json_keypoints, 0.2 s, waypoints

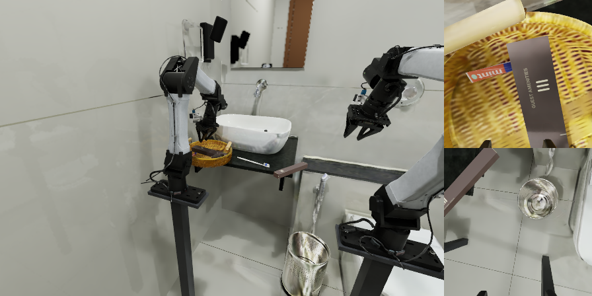R 228 -230 225, 37 22 -90, 17 -97 -17, 39. L 316 367 102, 7 33 -94, 96 -29 -4, 36. Camera -502 -73 429, 86 36 -38, 39 -92 0
{"right": {"points": [183.9, -257.1, 333.1, 223.2, -201.7, 229.8, 233.3, -259.2, 219.8]}, "left": {"points": [307.6, 326.7, 215.4, 342.3, 358.3, 101.5, 288.7, 374.8, 103.5]}}

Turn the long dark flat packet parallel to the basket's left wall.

{"right": {"points": [184.1, -257.1, 333.1, 223.3, -201.3, 229.9, 233.6, -259.5, 219.8]}, "left": {"points": [326.8, 316.8, 207.4, 361.0, 351.5, 93.0, 297.3, 363.8, 96.1]}}
